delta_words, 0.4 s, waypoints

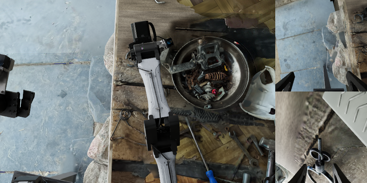R 13 1046 364, -5 95 30, 39 30 -87, 46. L -331 761 160, 8 89 45, 98 2 -21, 95. Camera 1068, 0 98 21, 100 0 0

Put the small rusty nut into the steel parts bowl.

R right 17 up 56 near 60 tipnear 3 tipright 1 close 5 L right 0
